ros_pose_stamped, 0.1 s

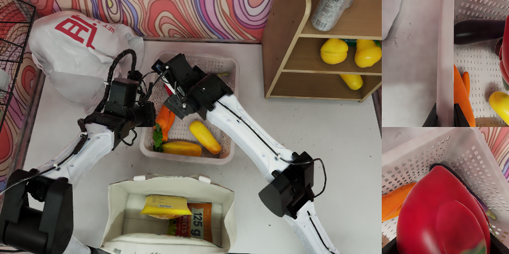R 464 66 143, 55 12 -83, 69 -63 37, 83. L 426 175 92, 55 -27 -79, -8 -96 27, 15. Camera 32 44 905, 39 1 -92, 4 -100 1
right_pose: {position: {x: 0.4642, y: 0.0663, z: 0.1427}, orientation: {x: 0.856, y: 0.426, z: 0.285, w: 0.073}}
right_gripper: {position: 0.0825}
left_pose: {position: {x: 0.4255, y: 0.1749, z: 0.0916}, orientation: {x: 0.945, y: 0.002, z: 0.293, w: 0.143}}
left_gripper: {position: 0.0148}

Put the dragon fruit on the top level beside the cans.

right_pose: {position: {x: 0.4643, y: 0.0548, z: 0.1681}, orientation: {x: 0.825, y: 0.471, z: 0.292, w: 0.112}}
right_gripper: {position: 0.0772}
left_gripper: {position: 0.0094}
